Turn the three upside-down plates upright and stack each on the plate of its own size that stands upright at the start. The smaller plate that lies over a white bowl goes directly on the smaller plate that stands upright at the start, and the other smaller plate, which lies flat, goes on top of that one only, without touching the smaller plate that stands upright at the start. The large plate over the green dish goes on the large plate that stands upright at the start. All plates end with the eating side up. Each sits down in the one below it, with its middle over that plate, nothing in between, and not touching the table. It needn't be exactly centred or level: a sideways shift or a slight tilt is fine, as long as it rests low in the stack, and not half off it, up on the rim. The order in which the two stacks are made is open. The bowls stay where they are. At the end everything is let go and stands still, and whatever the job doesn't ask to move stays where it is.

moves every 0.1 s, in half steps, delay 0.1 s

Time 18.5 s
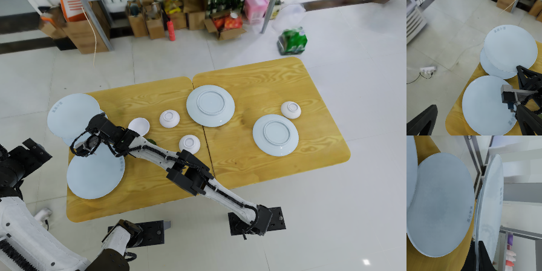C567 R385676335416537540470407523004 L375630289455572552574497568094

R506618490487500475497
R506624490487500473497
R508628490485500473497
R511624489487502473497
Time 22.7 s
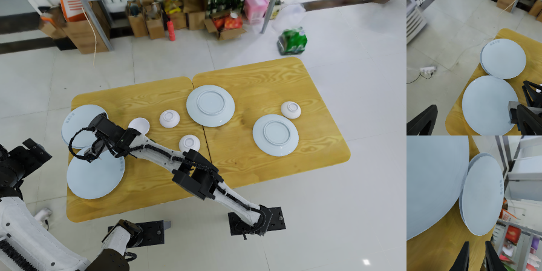C567 R399677327429561535451422538020 L375630289455572552574497568094

R550492502478542499500
R566488503476548501500
R582486502476548501500
R590484504478546503500
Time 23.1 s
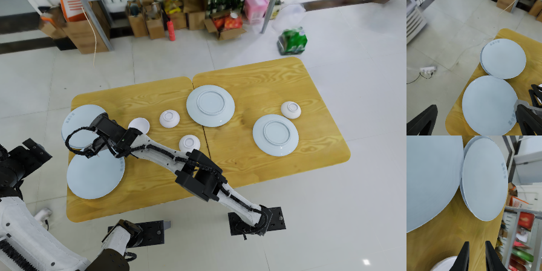C567 R406676327437565541460427555020 L375630289455572552574497568094

R576492508484538501500
R578498510486534501500 L504510500498510506500
R585500518486536501500 L508520502495518512500
R597504521486536501500 L510528504495526516500
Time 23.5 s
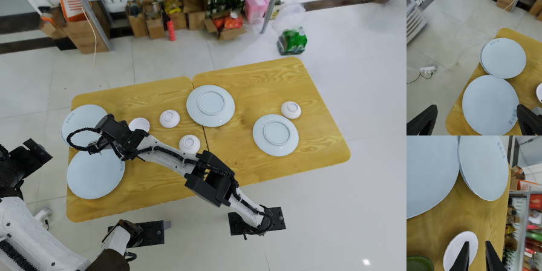C567 R416672325442568545471431566020 L375630289455572552574497567094

R597494525488536503500 L511520513497530522500
R597490523490534505500 L513512521501532526500
R595490521492532506500 L517508525501532526500
R571494516494526506500 L511500525503526524500
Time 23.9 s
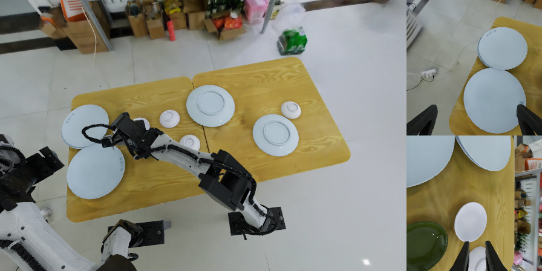C567 R431673327450572549484437576020 L379637287458573553581503559094

R569494517496524506500 L519500529503528524500
R573496518494524506500 L526504531503530524500
R589498518494528504500 L538508532501532526500
R571494520496524504500 L529502529503526522500
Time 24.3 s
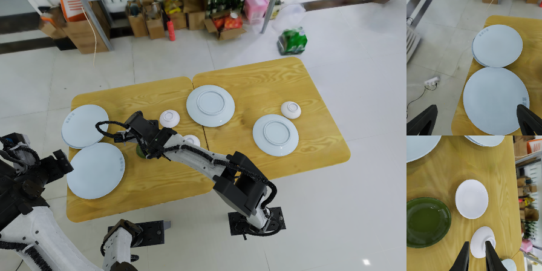C567 R445672327456574551497442581020 L384641289460571558588512547094

R571492518496522504500 L531502530503524524500
R577498514494522504500 L533504530503524526500
R591506513492524502500 L544510532501526528500
R575504514494520502500 L529502523501518526500
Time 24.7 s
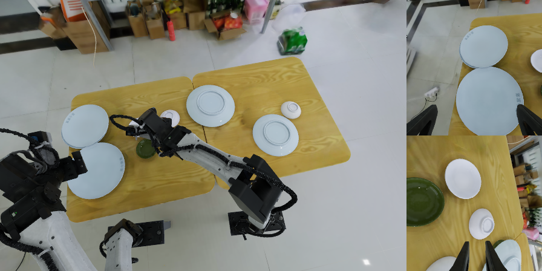C567 R457669329460574554510445583020 L393644293465568564593518532094

R574504512494518502500 L529500523501516526500
R578508506492520502500 L533504526501514528500
R592510505490522502500 L547510530501518530500
R574508506490516502500 L531504524503512526500
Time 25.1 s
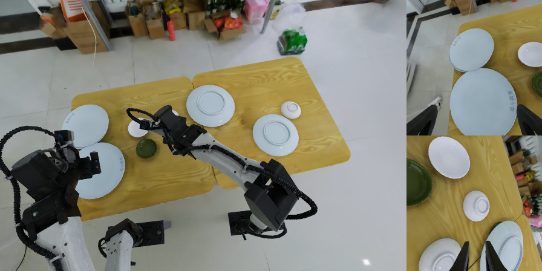C567 R469668331464574557522447582020 L402647297469566568595526519094

R574508504490516502500 L529500523505510526500
R578514500488516499500 L537500528505510528500
R590520496484518499500 L552506535505514530500
R572518496486514499500 L537500528505508524500
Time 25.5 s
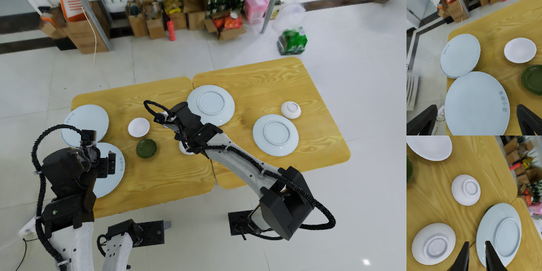C567 R481666334468574560533450580020 L413651300472565571594535505094

R572518496486514499500 L529498527507502524500
R576520494486514499500 L535496530509502524500
R590522494484516501500 L552502535509506524500
R574520494486514499500 L537502530509502518500
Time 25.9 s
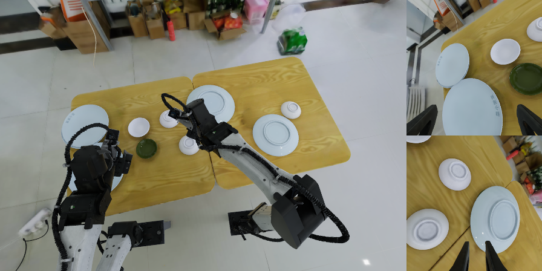C567 R493665335473575560543453577020 L423653303474562574589545493094

R571518491486512501500 L533500530511498519500
R573520490484512501500 L538502534511498519500
R587522490482516503500 L556506537511504521500
R571520491484514501500 L540500532511500515500
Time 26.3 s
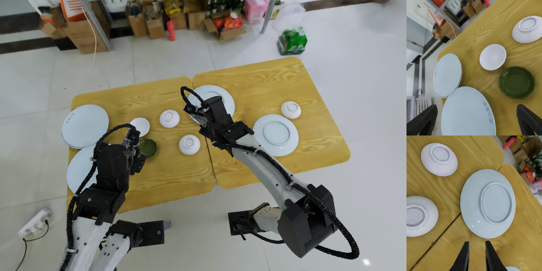C567 R503664336476576561551456574020 L431655306476561576584552485094

R567520489484512501500 L536500532513498515500
R569522489484512503500 L544498536513498517500
R587524490482516503500 L560506539513504519500
R571522489484512503500 L546504532511502515500
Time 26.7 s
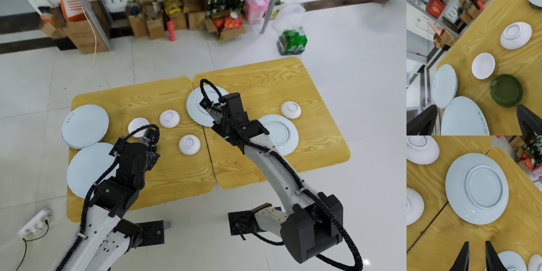C567 R516663337481577561561460569020 L441658310477559578578559478094

R565522487484512503500 L542498532515500515500
R565522487484512505500 L548496534515502517500
R581522488482516505500 L566504539513508519500
R565520487484512505500 L550498535513504517500
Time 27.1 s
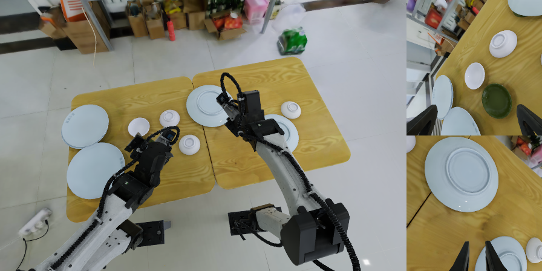C567 R530663339487579560571465561020 L453662314480557580571565471094

R561518489484512505500 L552490537515506517500
R563512491486514507500 L560484539517508517500
R576508496486518509500 L574488544517510521500
R560504499490514507500 L560480541517508517500
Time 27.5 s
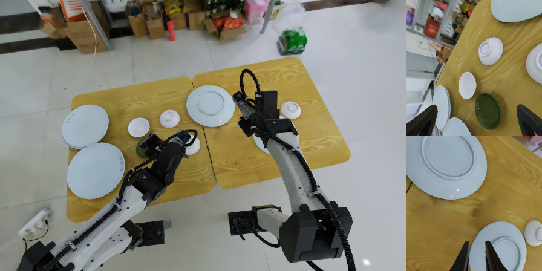C567 R543664338492581557579470553020 L462667317482556581562570465094

R554502503490514509500 L562476543519508515500
R554506503488516509500 L566476545521510517500
R570508505485522511500 L582484548519514519500
R554514505486516509500 L564484539517510517500
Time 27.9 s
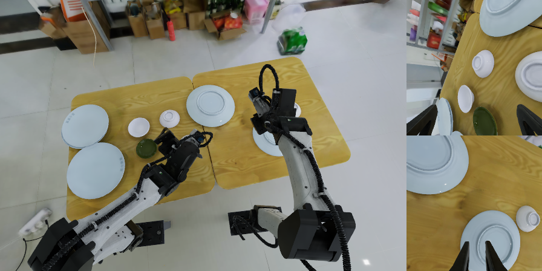C567 R552662338496582558585473545020 L471669321485553583553575462094

R548520502483516511500 L564484539519510517500
R548522500483518513500 L568484541521512519500
R560520503483524515500 L582492546521514521500
R562520503483530515500 L586500544519518525500
